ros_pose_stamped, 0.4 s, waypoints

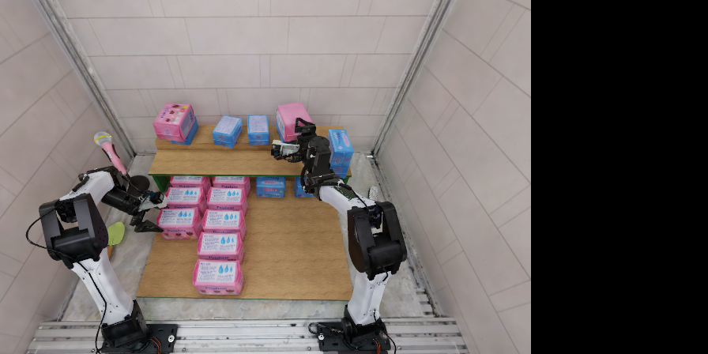R 571 -175 288, 98 21 0, 0 0 -100, 92. L 339 298 99, -6 -70 -71, 100 -3 -5, 81. Camera -105 -59 860, 64 0 -77, -1 -100 -1
right_pose: {position: {x: 0.5713, y: -0.1748, z: 0.2877}, orientation: {x: -0.550, y: 0.444, z: -0.443, w: 0.551}}
right_gripper: {position: 0.0924}
left_pose: {position: {x: 0.3392, y: 0.2976, z: 0.0994}, orientation: {x: 0.659, y: 0.650, z: -0.289, w: 0.246}}
left_gripper: {position: 0.0812}

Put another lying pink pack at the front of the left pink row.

right_pose: {position: {x: 0.5885, y: -0.1729, z: 0.2758}, orientation: {x: -0.554, y: 0.453, z: -0.439, w: 0.543}}
right_gripper: {position: 0.0928}
left_pose: {position: {x: 0.3444, y: 0.2968, z: 0.1316}, orientation: {x: 0.661, y: 0.645, z: -0.275, w: 0.266}}
left_gripper: {position: 0.0811}
